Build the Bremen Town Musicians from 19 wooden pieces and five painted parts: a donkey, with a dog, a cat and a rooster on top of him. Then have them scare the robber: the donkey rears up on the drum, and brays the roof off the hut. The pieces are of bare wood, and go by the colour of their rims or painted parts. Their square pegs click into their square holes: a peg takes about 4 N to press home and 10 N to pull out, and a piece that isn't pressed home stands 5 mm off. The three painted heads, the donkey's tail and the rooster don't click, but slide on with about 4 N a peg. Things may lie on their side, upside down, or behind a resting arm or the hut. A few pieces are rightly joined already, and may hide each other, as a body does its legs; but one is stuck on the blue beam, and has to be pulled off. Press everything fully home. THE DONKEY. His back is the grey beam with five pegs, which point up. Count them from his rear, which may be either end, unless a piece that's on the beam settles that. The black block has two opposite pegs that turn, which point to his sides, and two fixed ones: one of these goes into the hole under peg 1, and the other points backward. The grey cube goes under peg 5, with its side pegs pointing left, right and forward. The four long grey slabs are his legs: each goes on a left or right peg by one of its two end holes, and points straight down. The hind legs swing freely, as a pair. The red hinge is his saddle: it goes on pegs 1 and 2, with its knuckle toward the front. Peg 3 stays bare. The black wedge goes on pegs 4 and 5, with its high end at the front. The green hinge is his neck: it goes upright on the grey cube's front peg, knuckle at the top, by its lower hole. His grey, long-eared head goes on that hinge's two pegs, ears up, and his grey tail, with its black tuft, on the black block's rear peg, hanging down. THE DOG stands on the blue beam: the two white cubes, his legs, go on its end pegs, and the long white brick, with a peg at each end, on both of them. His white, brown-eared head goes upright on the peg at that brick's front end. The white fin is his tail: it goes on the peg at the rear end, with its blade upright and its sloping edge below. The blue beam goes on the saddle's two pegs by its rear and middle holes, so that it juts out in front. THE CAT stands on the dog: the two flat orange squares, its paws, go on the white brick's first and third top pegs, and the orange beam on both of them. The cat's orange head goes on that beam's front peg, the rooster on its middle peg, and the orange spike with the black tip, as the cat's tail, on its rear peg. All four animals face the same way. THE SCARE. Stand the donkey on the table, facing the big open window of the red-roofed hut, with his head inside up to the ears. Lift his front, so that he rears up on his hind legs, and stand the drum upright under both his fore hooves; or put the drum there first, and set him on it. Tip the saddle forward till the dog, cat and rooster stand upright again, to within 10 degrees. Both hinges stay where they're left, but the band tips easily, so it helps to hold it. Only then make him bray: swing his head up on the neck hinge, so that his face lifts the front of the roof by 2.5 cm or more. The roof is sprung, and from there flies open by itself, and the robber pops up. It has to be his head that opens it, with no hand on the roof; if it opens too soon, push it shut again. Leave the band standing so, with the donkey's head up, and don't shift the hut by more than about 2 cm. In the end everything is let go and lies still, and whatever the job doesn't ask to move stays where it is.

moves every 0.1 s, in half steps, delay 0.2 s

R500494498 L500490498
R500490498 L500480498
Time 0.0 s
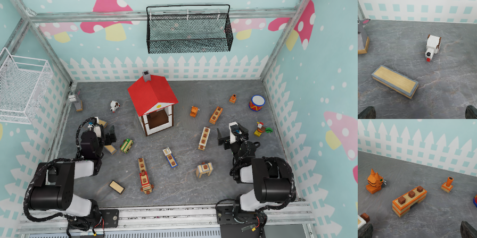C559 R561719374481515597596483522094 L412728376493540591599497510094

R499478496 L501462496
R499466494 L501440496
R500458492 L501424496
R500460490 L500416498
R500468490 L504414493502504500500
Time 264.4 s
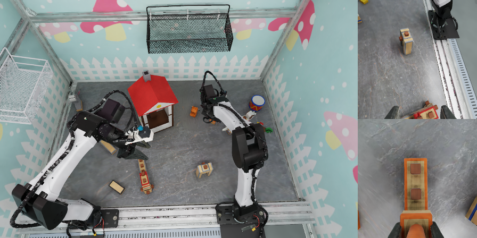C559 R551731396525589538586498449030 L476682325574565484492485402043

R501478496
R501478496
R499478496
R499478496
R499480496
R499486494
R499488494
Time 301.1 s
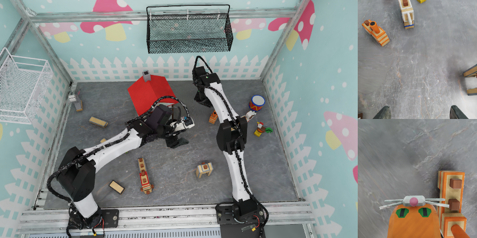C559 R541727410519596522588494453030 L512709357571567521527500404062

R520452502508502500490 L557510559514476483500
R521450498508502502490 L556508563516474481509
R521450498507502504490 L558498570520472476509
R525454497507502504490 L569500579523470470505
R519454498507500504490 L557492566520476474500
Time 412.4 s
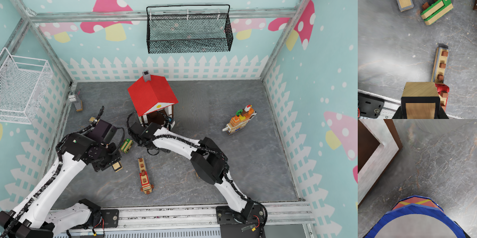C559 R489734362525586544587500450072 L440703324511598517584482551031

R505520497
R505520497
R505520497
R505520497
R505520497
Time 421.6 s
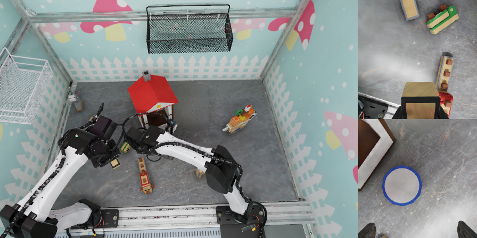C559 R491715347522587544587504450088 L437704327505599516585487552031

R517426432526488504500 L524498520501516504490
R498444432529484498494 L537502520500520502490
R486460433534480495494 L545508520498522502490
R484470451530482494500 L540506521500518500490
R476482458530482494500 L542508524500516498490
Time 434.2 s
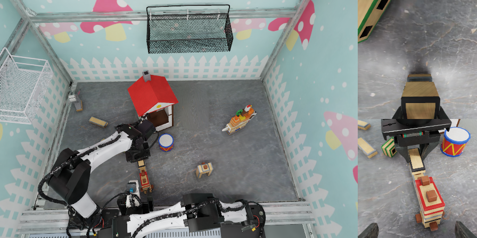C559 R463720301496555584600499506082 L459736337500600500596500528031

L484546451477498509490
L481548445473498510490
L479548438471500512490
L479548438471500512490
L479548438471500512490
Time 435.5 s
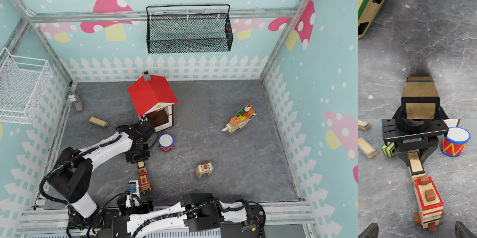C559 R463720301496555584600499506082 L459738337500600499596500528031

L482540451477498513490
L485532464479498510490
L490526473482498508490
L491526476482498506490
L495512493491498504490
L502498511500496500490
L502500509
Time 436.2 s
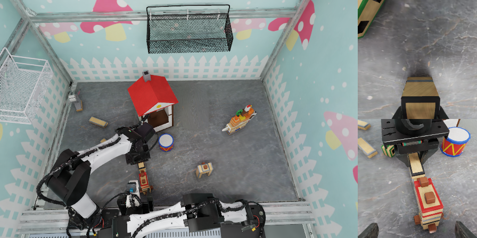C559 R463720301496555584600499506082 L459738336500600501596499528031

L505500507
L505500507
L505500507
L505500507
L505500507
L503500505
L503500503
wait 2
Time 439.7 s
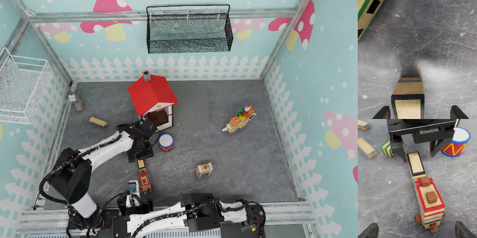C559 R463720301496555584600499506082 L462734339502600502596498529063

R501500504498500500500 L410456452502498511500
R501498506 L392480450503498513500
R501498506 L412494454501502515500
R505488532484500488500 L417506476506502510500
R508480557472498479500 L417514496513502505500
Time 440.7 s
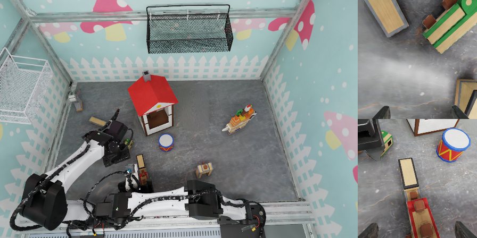C559 R465718315505567574599486506083 L437730336501599511593495537063

R491484525462470494500 L463498566524510501500
R484484525466470499500 L463498568522510503500
R483480531467468503500 L455496576524508503500
R484476525476476507500 L469492557520508502500
R480474524479476512500 L470484563524508501500
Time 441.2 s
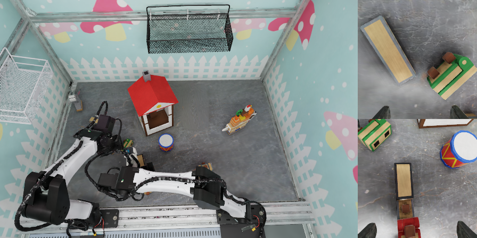C559 R466719325506583556594477524086 L427732351502596526593489535063

R475474521479474514500 L466476572526508502500
R472474525478470516500 L454476586528506504500
R475472521482476515500 L462476571523506505500
R474472527484476517505 L462476571525508506500
R470472526486472517505 L456474570525508506500
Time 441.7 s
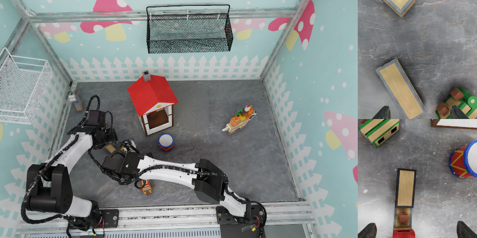C559 R465721330502588547590478537086 L420732361501594535593486535063

R465476527486470519500 L443474582527508508500
R469474522487474520500 L456472568525508508500
R468476524489474520500 L454472568525508509500
R466478523491472521500 L451470567524508511500
R463482527491468521500 L436472578526506512500
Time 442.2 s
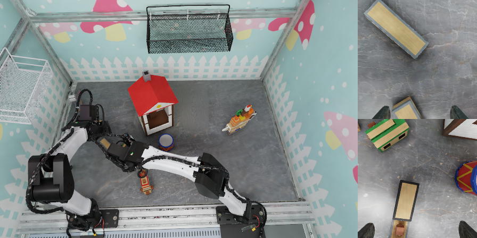C559 R463722336495592540585483550091 L411732372499590543593486533063

R469482522492474519500 L447472564524506511500
R469486522494472519500 L446472562524506513500
R467492521494470519500 L443470563524508513500
R464496525494468519500 L429470572525506516500
R469494522494474519500 L440470559522506513500
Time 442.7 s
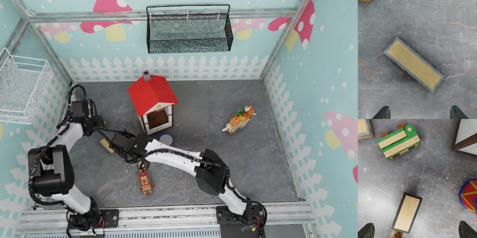C559 R461722341486593534578489561091 L401732382495586550594487531063

R466500523496472520500 L439470554521506515500
R462508522496468520500 L437470556523506517500
R460512526498466520500 L425472563524506520500
R462508522498472518500 L437474554521504517500
R460518526500468518500 L436474551521506517500
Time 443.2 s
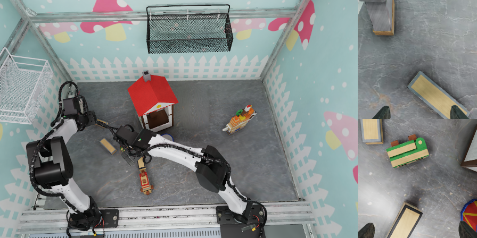C559 R458723345477593529569494572091 L388733391489582556595491531063

R460528526500466518500 L437472552520506519500
R459532528500464518500 L433472553520506519500
R462526524500470516500 L441474544519504516500
R460522522502474517500 L461472537515504514500
R458520515502476517500 L477470532514506511500
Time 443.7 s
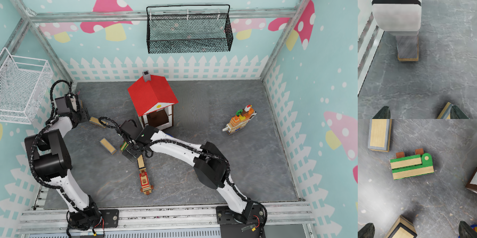C559 R455727350469591526557496582091 L376736397484578560595496531063

R460522514500478516500 L485468530514506509500
R464522513500482516500 L486470528512504509500
R468518515499484514500 L487472524513504507500
R473510512499488514500 L487472522511504506500
R473508510499490514500 L487474524511504506500
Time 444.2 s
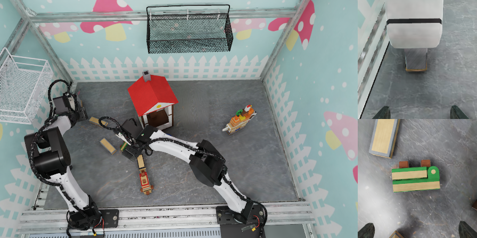C559 R451732352464590523548497588091 L373737400482577562595497530063

R469504512499492514500 L486476528511504506500
R469506512501494515500 L486482528511502506500
R471506512499494514500 L487480524511502506500
R473498510499494514500 L489474520511502506500
R474492509499494514500 L489468520513502507500
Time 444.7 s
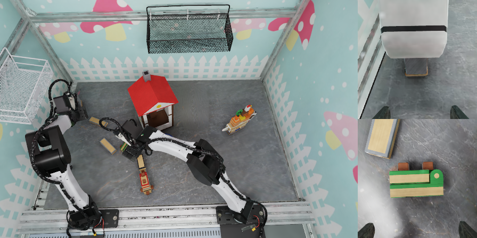C559 R450736353463590522546497589091 L373739402483577562595497530063

R476488509501494515500 L489466520513502507500
R475488511501496515500 L489466520513502507500
R475488511501496515500 L490468518511502506500
R476488509499496514500 L490468518511502506500
R477488509499496514500 L490468518511502506500
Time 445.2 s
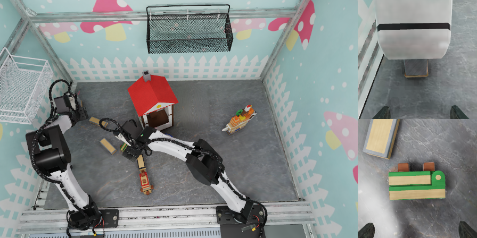C559 R450737353463590522545497589091 L373739402483577562595497530063

R476488509499496514500 L490470516511502506500
R476488509499496514500 L490470516511502506500
R476488509499496514500 L490470516511502506500
R476488509499496514500 L490470516511502506500
R476488509499496514500 L490470516511502506500
R480490508499496512500 L491472514509502506500
R486492507500496510500 L492476510507502506500
R491494502501498506500 L494480507
R494496501 L495486503
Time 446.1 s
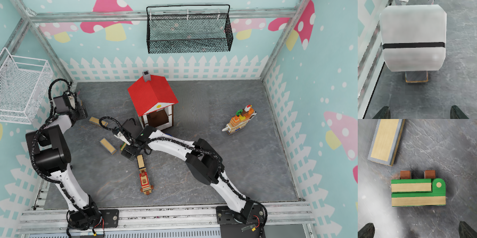C559 R448736354459589521545499590091 L372737404482574564596498529063

L498488502
L498488502
L498488502
L498488502
L498488502
L498488502
L498488502
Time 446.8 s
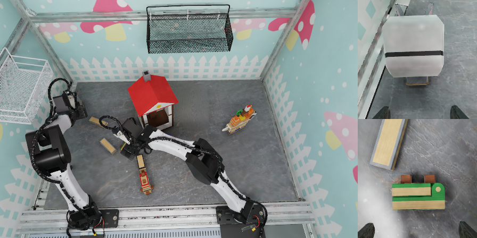C559 R447735355457588521544500590091 L372736404481574565596499529063

L498488502
L498488502
L498488500
L498490500
L498490500
L500490500
L500490500
L500490500
L500490500
L500490500
L500490500
L500492500
L500492500
L500494500
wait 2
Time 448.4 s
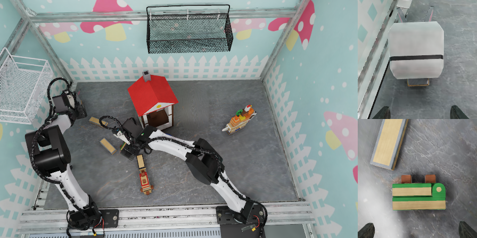C559 R447736355457588521544500590091 L371735404481573566596499529063

hold
hold
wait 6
R488500510502500502500 L496504520496498499500
R473500521501500506500 L491504539494496499500
R468510524501502506500 L486504554494496499500
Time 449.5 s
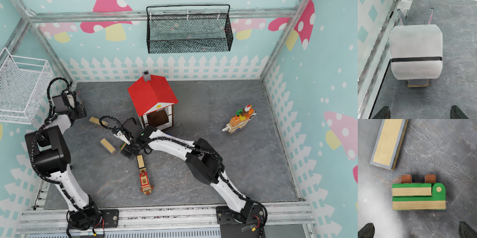C559 R447736355457588521544500590091 L371734405481573566596499529063

R468520524 L487532548488496497500
R482530515 L496566520481496494500
R487532512 L500576510477496491500
R487526512 L500568508479496491500
R485520513 L499554516485496495500
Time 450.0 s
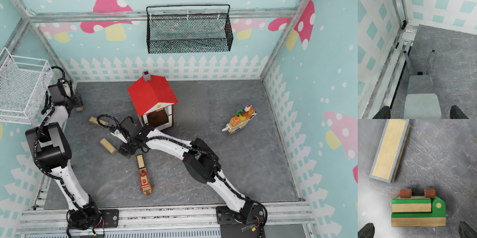C559 R443737357455587521544500590091 L367727415479570569596500529063

R485514513 L500552508487496495500
R485516511 L503558503485496495500
R485516511 L503566503485496495500
R490520510 L503564503487498495500
R494524507498502500500 L502560500489498495500
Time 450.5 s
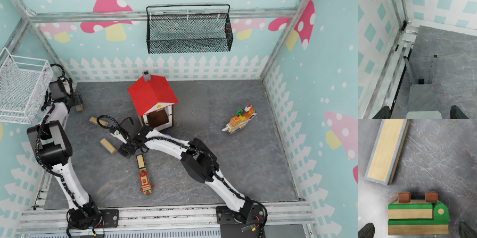C559 R442739357455587521544500590091 L365727419479570568595500530063

R499526504497500497500 L502552500491500496500
R500526502 L502550500491500496500
R502526502 L506550501491500496500
R501522504 L508550502491500496500
R501520504 L508552500491500496500
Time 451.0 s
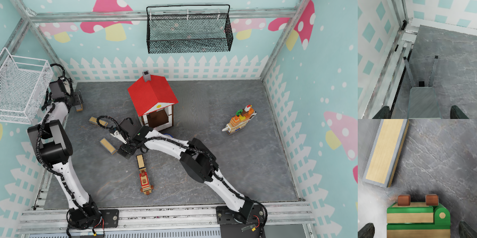C559 R442740357455587521544500590091 L365728419479570568595500530063

R501520504 L508552500491500496500
R501520504 L508552500491500496500
R501522504 L508552500491500496500
R499518504 L508552500491500496500
R499508504 L504546499493500496500
R497498503 L502530500
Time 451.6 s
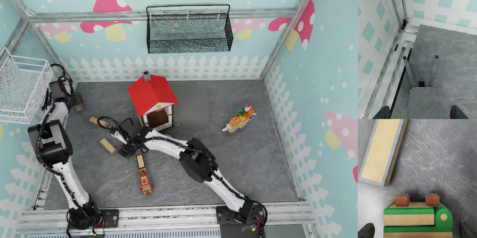C559 R442742357456588520544501590091 L365729419479571567595500530063

R495494503 L502508500
R495494503
R495494503
R495494503
R495494503
R498496502
hold
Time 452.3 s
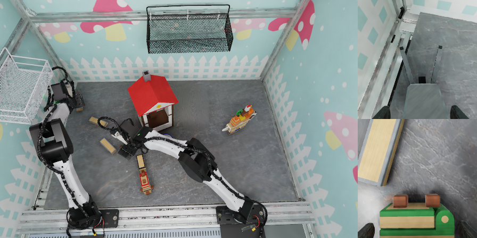C559 R442743358457588520544501590091 L365734419480573565595500530063

hold
hold
hold
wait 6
R500502500500500500460 L500500500498500500460
R500502500500500500460 L500500500498500500460
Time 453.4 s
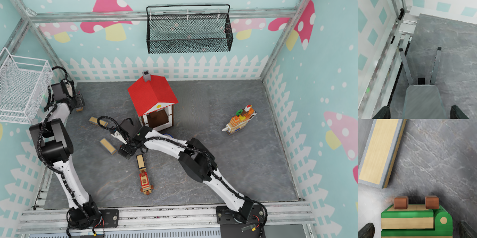C559 R442742358456587521544501590091 L365734419480573565595500530063

R500504500500500500460 L498500500498500500460
R500504500500500500460 L498500500498500500473
R500504500500500500460 L498500500498500500474
R500502500500500500460 L498500500498500500474
hold
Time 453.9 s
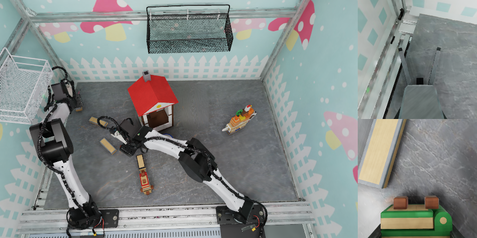C559 R442742358456587521544501590063 L365734419480573565595500530027

hold
hold
hold
hold
hold
hold
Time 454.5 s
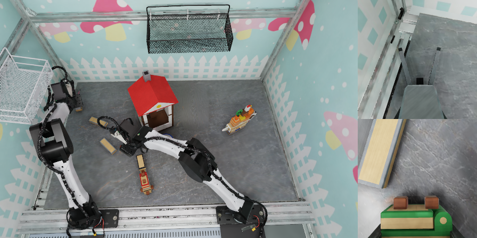C559 R442742358456587521544501590063 L365734419480574565595500530027

hold
R500500500 L500494498
R500496500 L503484495
R500490500 L506476481
R500484500 L509468467
R500476500 L516466444
R500468500 L525462426
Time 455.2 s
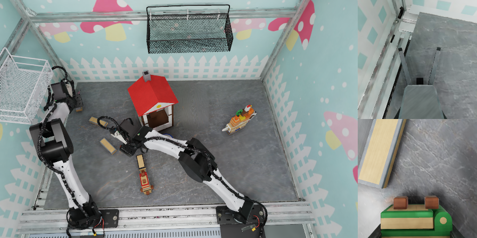C559 R442742358456587521544501590063 L366734419480574564595500530027

R500462500 L526462420
R498454502 L525462426508500502490
R498448498 L528458437510500502490
R497440493 L530456447512502501490
R501436484500498502490 L542450466513502497490
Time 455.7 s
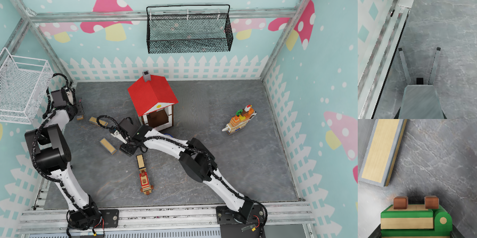C559 R442741358457588520544501590063 L371734404481577561595499530027

R501430478 L552446479514502493490
R504422470497498503490 L569446486511502486490
R508408465496498507490 L585452484509504479490
R509394459496498509490 L594456473506502475490
R510386453495498511490 L596462462500500471490
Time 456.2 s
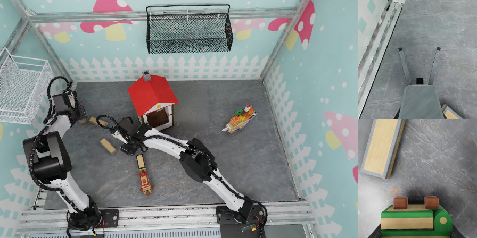C559 R445740356461591516544503590063 L380727399485575564596495529027

R514392448494496511490 L593466457498500471490
R522408445490496508490 L592466453496500471490
R528422445488498508490 L591468448495498468490
R532426446487500505490 L592470444493498468490
R524432456490500506490 L568478453493498474490
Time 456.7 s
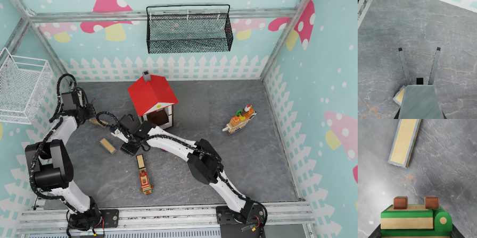C559 R447729351458590513542507590063 L396721395496577564594482528027

R525426458490500508490 L566480449491498474490
R532426456488500510490 L570480444490496471490
R543424454486500509490 L582476434488498469490
R532428464490502508490 L567478445491500474490
R534428465490502510490 L566478441490498473490
